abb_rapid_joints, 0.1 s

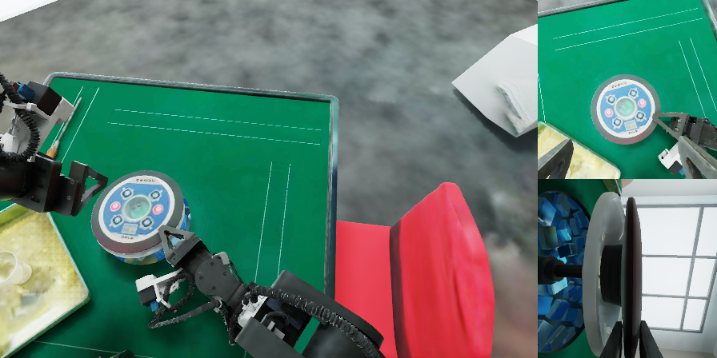R joints 62 131 53 74 6 -90, 268 243 81, 55 83 -7, 4 6 100, 15. L joints 33 78 90 -77 24 40, 281 328 289, 55 -13 -83, -22 -97 1, 94. Camera 93 10 698, 47 6 -88, 14 -99 0
T_ROB_R: MoveAbsJ [62.3,131.1,53.0,74.2,5.5,-89.9], vmax, fine, tool0;
T_ROB_R: g_MoveTo 15.1;
T_ROB_L: MoveAbsJ [32.6,77.9,89.9,-76.7,23.7,39.6], vmax, fine, tool0;
T_ROB_L: g_MoveTo 93.7;

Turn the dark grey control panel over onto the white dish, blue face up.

T_ROB_R: MoveAbsJ [62.8,131.7,54.4,75.9,7.1,-89.8], vmax, fine, tool0;
T_ROB_R: g_MoveTo 0.1;
T_ROB_L: g_MoveTo 94.0;
